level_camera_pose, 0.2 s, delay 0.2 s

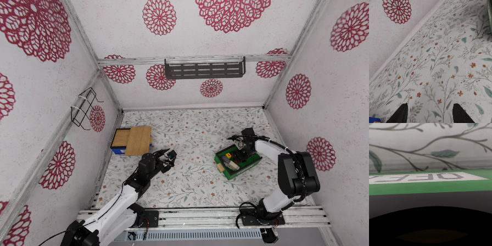R 312 860 433, -8 98 19, 91 0 41, 74. L -93 729 387, 53 38 76, 59 47 -65, 52. Camera 888, -2 77 64, 100 3 0
R578715358492598519591500541074 L477682347553538576559547435052

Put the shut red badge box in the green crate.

R578715358492598519591500541086
